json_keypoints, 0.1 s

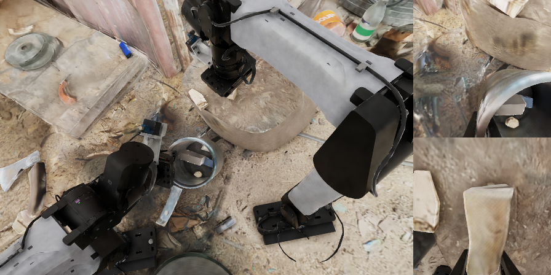R 300 -120 195, 15 -9 -98, 54 -83 16, 35. L 189 50 116, 59 -45 -67, -48 -86 16, 11. Camera -12 -33 643, 40 -2 -92, -18 -98 -5
{"right": {"points": [282.1, -109.5, 312.7, 285.4, -97.1, 190.2, 315.3, -142.7, 198.9]}, "left": {"points": [118.1, 104.0, 196.8, 181.2, 36.4, 118.7, 196.3, 63.4, 113.8]}}

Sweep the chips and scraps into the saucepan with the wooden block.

{"right": {"points": [282.1, -109.5, 312.6, 288.3, -101.5, 191.0, 312.3, -138.2, 197.9]}, "left": {"points": [121.9, 101.6, 200.9, 189.1, 37.9, 123.9, 198.7, 55.1, 120.7]}}
